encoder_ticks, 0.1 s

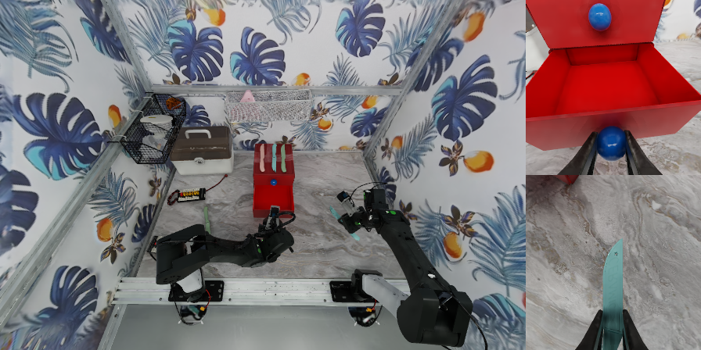R joints -4 60 44 -49 -17 -31, 241 -273 117, 42 26 -87, 52 -86 0, 18. L joints -71 92 39 16 -58 -31, 252 12 120, 94 -12 -32, -14 -99 -3, 28. Camera -127 56 862, 63 0 -77, 0 -100 0
2005,2725,2549,1487,1852,1691,18,1242,3097,2497,2235,1390,1696,28

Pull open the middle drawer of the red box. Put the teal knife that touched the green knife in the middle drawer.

2073,2744,2616,1446,1880,1733,0,1192,3059,2481,2156,1359,1630,0
